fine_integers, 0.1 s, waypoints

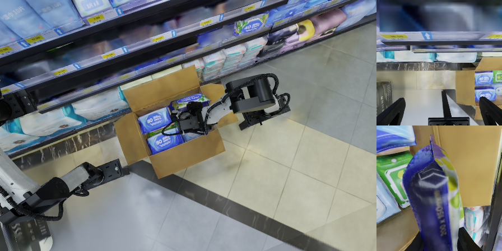R 158 -95 254, 69 -1 -73, 72 -18 68, 35. L 270 445 602, 45 -2 -89, -1 -100 2, 94. Camera -93 17 1251, 16 -6 -98, -36 -93 0
15827,-9546,25358,19542,16298,7698,3480,27005,44468,60163,30401,-63,7154,9400

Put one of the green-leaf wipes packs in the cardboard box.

16474,-9202,23378,19535,16238,7566,2494,26996,44464,60176,30399,-66,7158,9400
